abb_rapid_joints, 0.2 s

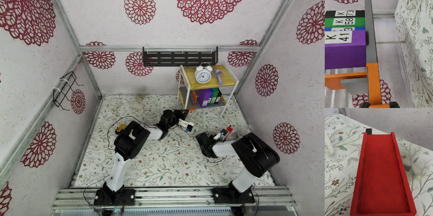R joints 28 98 29 3 67 63, 304 -319 61, 59 -74 -33, -78 -63 1, 30. L joints -39 125 70 47 13 91, 443 -99 156, 61 -78 -11, -6 9 -99, 18. Camera -122 64 880, 64 -1 -77, -2 -100 0
T_ROB_R: MoveAbsJ [28.5,97.5,29.2,2.9,67.1,62.6], vmax, fine, tool0;
T_ROB_R: g_MoveTo 29.9;
T_ROB_L: MoveAbsJ [-38.6,124.8,70.5,47.2,12.7,91.3], vmax, fine, tool0;
T_ROB_L: g_MoveTo 18.2;

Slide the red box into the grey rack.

T_ROB_R: MoveAbsJ [30.3,90.5,26.5,3.1,65.9,62.3], vmax, fine, tool0;
T_ROB_R: g_MoveTo 18.8;
T_ROB_L: g_MoveTo 3.0;
